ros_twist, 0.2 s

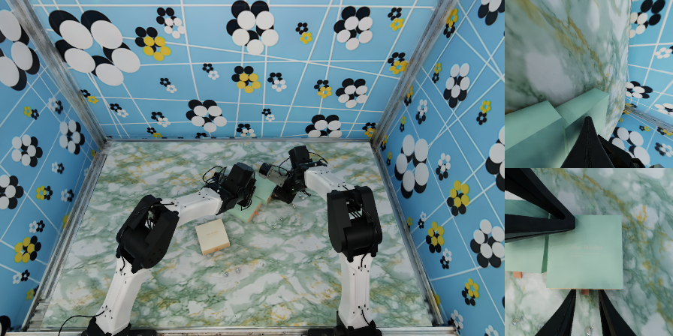R 463 -144 32, 24 44 -87, 87 -49 -1, 31. L 485 -51 47, 65 -33 -68, 59 -34 73, 0. Camera -86 -48 905, 61 -1 -80, 0 -100 1

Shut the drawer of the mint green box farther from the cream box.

right_twist: {linear: {x: 0.001, y: 0.002, z: 0.001}, angular: {x: 0.00, y: 0.00, z: 0.00}}
right_gripper: {position: 0.032}
left_twist: {linear: {x: 0.000, y: 0.000, z: 0.000}, angular: {x: 0.00, y: 0.00, z: 0.00}}
left_gripper: {position: 0.000}
